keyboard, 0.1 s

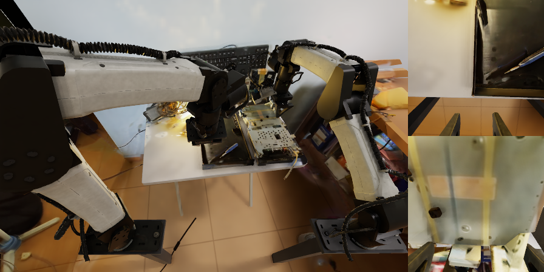R 301 476 571, 0 100 -4, -12 4 99, 93. L -2 399 320, -5 97 23, 99 2 13, 33. Camera 529, -1 76 65, 100 1 0

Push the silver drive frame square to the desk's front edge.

-
